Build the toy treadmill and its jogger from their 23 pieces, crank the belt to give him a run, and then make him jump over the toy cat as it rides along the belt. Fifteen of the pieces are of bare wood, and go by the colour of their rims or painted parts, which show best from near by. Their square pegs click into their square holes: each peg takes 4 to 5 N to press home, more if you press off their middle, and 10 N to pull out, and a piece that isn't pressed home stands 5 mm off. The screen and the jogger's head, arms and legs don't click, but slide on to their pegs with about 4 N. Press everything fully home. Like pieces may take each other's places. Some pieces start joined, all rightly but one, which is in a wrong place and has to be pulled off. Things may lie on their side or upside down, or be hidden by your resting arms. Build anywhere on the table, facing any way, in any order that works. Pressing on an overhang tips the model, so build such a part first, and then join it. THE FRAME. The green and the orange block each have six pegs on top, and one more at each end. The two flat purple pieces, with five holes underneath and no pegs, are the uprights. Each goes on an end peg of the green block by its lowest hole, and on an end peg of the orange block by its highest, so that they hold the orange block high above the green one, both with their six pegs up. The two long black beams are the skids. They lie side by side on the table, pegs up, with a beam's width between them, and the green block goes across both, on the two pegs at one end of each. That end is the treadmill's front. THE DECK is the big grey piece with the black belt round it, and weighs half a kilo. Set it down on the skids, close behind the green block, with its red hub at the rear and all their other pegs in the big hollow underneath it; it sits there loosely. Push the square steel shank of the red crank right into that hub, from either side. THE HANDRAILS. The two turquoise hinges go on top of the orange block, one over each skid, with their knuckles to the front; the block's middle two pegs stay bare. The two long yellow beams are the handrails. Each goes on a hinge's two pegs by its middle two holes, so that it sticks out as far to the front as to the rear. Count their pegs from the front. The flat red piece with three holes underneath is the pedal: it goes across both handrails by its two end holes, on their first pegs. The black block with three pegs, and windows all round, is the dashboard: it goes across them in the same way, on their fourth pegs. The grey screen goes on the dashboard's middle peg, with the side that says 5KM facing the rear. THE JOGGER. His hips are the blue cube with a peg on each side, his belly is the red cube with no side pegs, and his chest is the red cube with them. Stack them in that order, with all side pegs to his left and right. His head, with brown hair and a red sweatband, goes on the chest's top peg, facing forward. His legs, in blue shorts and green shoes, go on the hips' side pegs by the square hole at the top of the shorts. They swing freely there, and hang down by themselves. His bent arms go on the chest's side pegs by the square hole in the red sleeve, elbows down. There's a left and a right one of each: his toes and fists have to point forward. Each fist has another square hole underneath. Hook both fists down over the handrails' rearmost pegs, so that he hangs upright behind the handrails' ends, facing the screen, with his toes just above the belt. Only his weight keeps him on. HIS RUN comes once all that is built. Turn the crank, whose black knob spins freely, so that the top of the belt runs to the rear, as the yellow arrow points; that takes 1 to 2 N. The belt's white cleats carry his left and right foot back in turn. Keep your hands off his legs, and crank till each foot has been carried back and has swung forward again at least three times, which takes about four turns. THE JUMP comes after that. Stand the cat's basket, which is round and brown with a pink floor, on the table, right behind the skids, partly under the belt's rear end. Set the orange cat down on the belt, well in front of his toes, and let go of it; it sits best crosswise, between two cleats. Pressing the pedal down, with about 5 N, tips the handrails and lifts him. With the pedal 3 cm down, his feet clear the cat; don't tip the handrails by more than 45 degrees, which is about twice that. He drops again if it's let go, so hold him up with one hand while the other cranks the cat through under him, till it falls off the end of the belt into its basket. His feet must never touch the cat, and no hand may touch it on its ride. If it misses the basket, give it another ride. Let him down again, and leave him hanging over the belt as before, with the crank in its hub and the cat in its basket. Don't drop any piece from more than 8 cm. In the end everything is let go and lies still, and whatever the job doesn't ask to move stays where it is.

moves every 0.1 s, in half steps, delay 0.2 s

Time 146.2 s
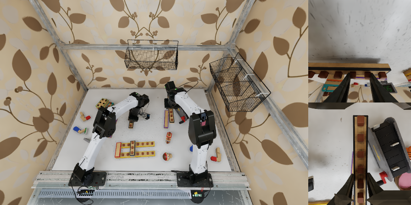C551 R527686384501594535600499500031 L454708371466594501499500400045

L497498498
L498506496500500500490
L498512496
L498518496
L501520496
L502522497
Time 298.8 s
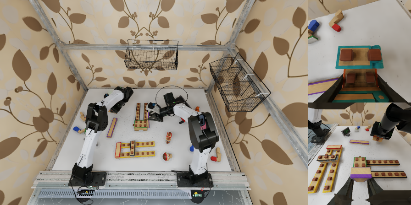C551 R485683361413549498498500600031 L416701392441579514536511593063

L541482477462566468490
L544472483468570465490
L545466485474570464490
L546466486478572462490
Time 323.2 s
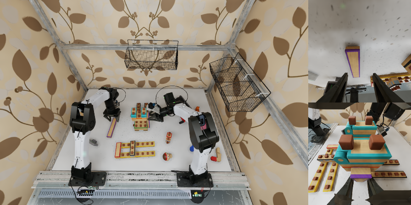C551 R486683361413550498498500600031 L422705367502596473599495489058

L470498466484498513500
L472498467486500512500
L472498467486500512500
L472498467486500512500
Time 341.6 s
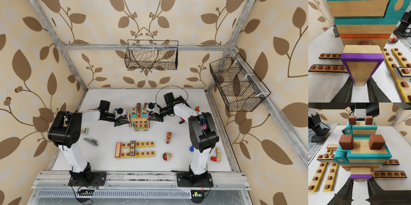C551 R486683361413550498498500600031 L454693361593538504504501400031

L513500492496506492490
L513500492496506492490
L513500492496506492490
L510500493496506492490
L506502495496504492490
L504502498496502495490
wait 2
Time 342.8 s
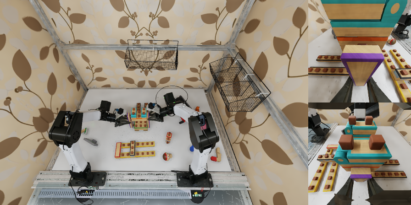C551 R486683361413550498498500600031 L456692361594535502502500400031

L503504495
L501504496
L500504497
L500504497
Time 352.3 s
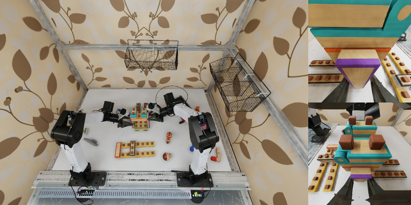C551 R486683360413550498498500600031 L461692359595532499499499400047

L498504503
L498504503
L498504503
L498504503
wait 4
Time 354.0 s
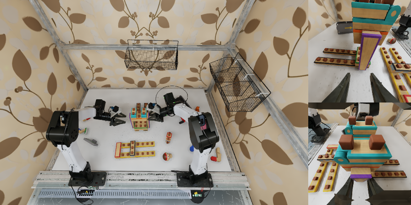C551 R486683360413550498498500600031 L443690362590543508513493401047

R501496498 L406478473458440541500
R501488498500500500490 L404488466454434541500
R497488498500508500490 L401492459456430537500
R492488494500516500490 L400492454459426537500
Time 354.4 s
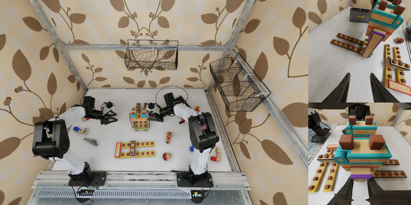C551 R486683360413550498498500600031 L429683361574562524541485410047

R484490491500528500490 L399490448464424533500
R476488493499538502490 L399488445465420532500
R468488497499544502490 L400486441469418530500
R463488503500548503490 L399486438473418527500
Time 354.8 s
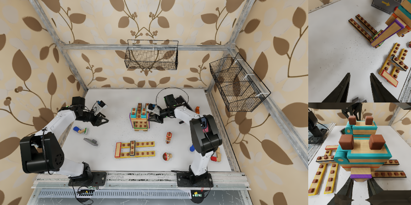C551 R486683358414550505505500600031 L416681356554577534569482430047

R463488508500550503490 L401486429476416527500
R466488513502554504490 L401486425480414525500
R468490517502556504490 L405484420484414526500
R473490520500558503490 L405482416487412525500
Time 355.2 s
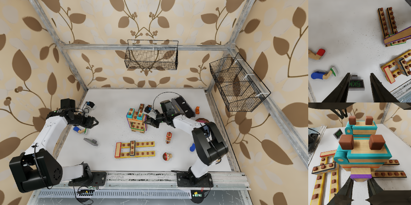C551 R479683354417551522525500597031 L399676347524588542595489470047

R475492524500560503490 L435490439492436519500
R479492527500562503490 L461498462495460511500
R483492527500564503490 L482506480495480504500
R486492527500566503490 L491508489498488503500
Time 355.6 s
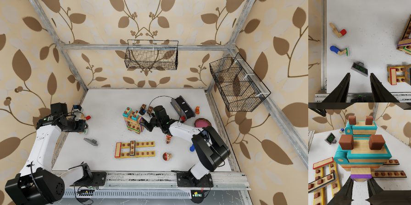C551 R472683352423551538544500590031 L388673338501591542600498502047

R489494529500566503490 L495506494499492502500
R489494529502566504490 L496504495
R488494533502566504490 L498502496
R486494534502566504490 L498502496
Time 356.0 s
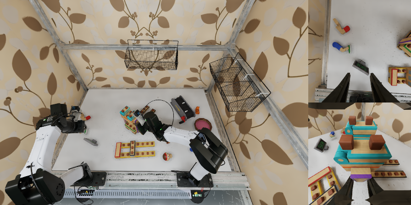C551 R466683350434551555564500577031 L387674337499591541600498506047

R487494535502566504490 L498502496
R487494532502564504490 L497502498
R487494532500562503490
R486494530500562503490
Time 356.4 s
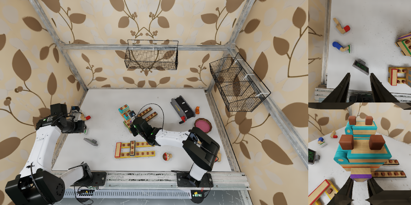C551 R460683351450551570581499559031 L387674337499592540600498507047

R486494527500560503490
R485496524503560502490
R485496524503558502490
R483496524503558502490
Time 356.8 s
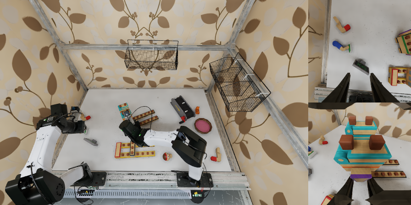C551 R454683352466551579592499540031 L387675337498592540600499507047

R485496524502552501490 L500496503
R488496521502546501490
R493496517502538501490
R498496516502534501490
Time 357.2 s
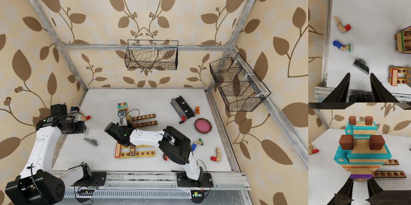C551 R447683353488551585599499514031 L387674336498591540600499508047

R501496516502526501490
R506496516503522500490
R510500514504516501490
R510502514504510501490
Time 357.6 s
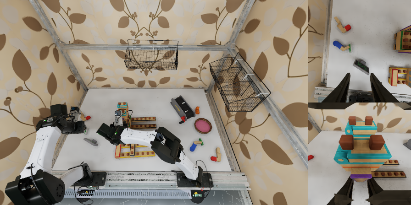C551 R445683354498551586600499503031 L387674337498591541600499508047

R511502515503508502490
R511502515502508501490
R511502515502508501490
R510502514503506500490
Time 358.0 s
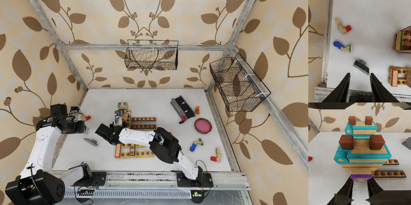C551 R444683354500550586600500500031 L387674337498591541600499508047

R508500516503506500490
R508502516503506500490
R508502516503506500490
R508502516503506500490
R508502516503506500490
R508502516503506500490
R507500515
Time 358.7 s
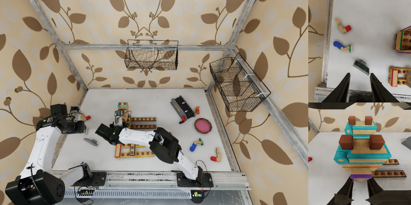C551 R445683354500550586600500500031 L387674337498591541600499508047

R508500513
R508500513
R506500509
R505500506500502500490
R502502504
R502502501500500500490
R502502501500500500518
R502502501500500500518
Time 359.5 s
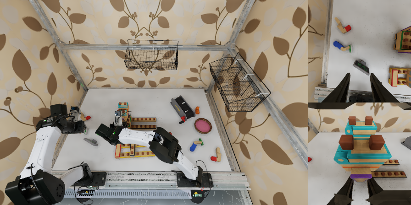C551 R445683354501550587600500499031 L387674337498591541600499508047

R502500501500500500515
R492492504503500507500
R489484505503500510500
R489484505503500510500
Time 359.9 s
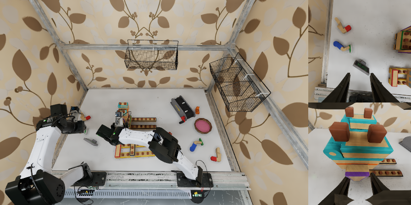C551 R447685353504551586600495499047 L387674337498591541600499508047

R489482505503500510500
R489484505503500510500
R489484505503500510500
R489484505503500510500
R489484505503500510500
R489484505503500510500
R489484505503500510500
R489484505503500510500
R490484503503500510500
R492486501503498507500
R494488501501498506500
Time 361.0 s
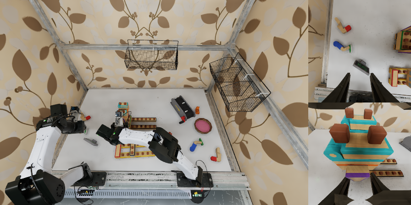C551 R446685354503551586600496499047 L387674337498591541600499508047

R496488499
R498490499
R498490499
R498490499
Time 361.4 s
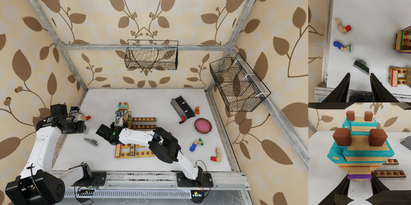C551 R445685354502550586600498499047 L387674337498591541600499508047

R498490499
R498492499
R498490499
R498492499
R500492497
R500492497
R500492497
R500492497
R500492497
R500492497
R500492497
R498490499
R497490498
R497490498
R496476475
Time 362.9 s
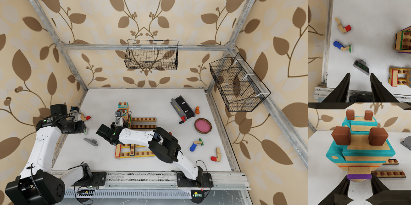C551 R446685354502550586600498499047 L387674337498591541600499508047

R495462452
R504446429497500500500
R505432407497500500500
R525418400493502495500
R548414404489504487500
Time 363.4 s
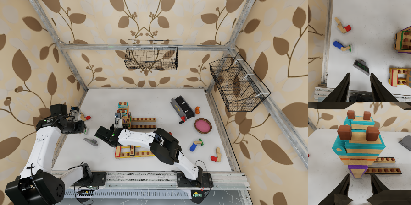C551 R445681346501553585600496501047 L387674337498591541600499508047

R567432440486508482500
R574454472483508478500
R590480515470506469500
R599496541461504462500
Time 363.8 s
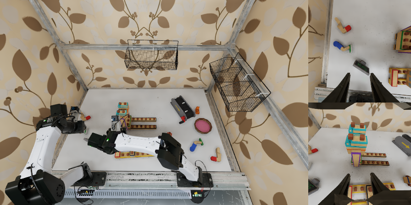C551 R450669336504556582600492500047 L387674337498591541600499508047

R619504577447502460540
R630506590439498461540
R631510588433488470527
R627514580430482477507
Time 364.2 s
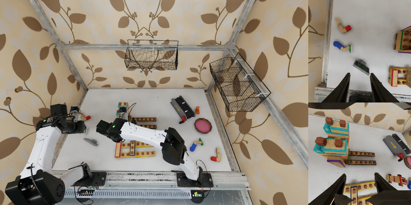C551 R467670349519570568597476497086 L387674337498591541600499508047

R623516573433472487500
R618514569435468495500
R615514562440464504500
R614510561446462513500
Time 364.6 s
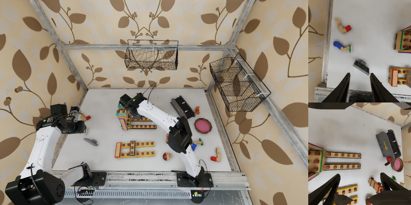C551 R491672366525586544595469508093 L387674337498591541600499508047

R614520554453458518500
R613524551459458523500
R613532551465458524500
R608534555473460527500
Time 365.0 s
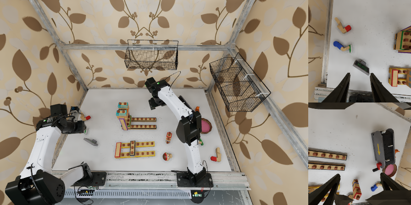C551 R516672379515595527595479523093 L387674337498591541600499508047

R607554557478466524500
R607570554480470520500
R604582547484472518500
R604582547492476519500
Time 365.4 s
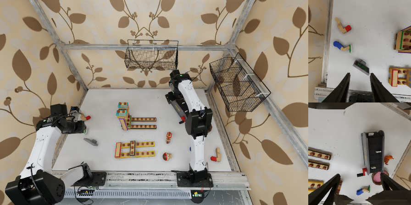C551 R538674388504598521594489531093 L387674337498591541600499508047

R562586537496480517500
R522592531498482513500
R486574520497486510500
R468556514496486509500
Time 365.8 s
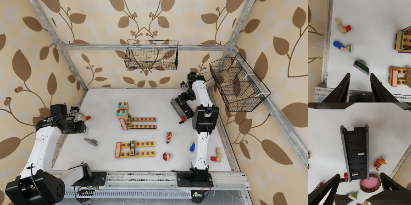C551 R559686395498598517593495536093 L387674337498591541600499508047

R470534511496490509500
R474528506496492509500
R474528501494494508500
R474528501494496508500
